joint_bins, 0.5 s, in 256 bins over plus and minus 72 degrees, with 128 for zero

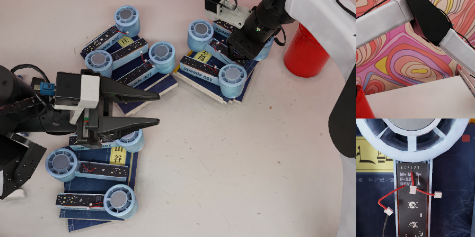R joints 16 128 116 -65 -12 -38, 464 -146 103, 17 25 -95, 82 -58 -1, 29. L joints -27 73 35 49 64 4, 217 29 297, -2 -100 9, -97 0 -25, 31. Camera -2 -3 711, 44 -2 -90, -2 -100 1

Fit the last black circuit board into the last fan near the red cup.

127 129 150 102 128 128 80 128 128 128 128 128 128 86
